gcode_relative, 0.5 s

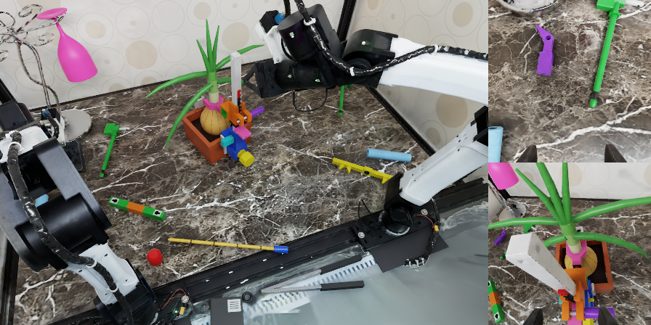R 291 -52 300, 76 37 -53, 31 -93 -21, 44. L 363 390 113, 54 -5 -84, -9 -100 0, 52. Camera -237 166 730, 59 -21 -78, -34 -94 0

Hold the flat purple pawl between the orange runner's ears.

T1 G91 G1 X2.5 Y-13.1 Z-13.9 A9.0 B7.3 C1.6 S44.1
T2 G91 G1 X40.4 Y25.7 Z-36.3 A0.3 B3.0 C-2.1 S46.1
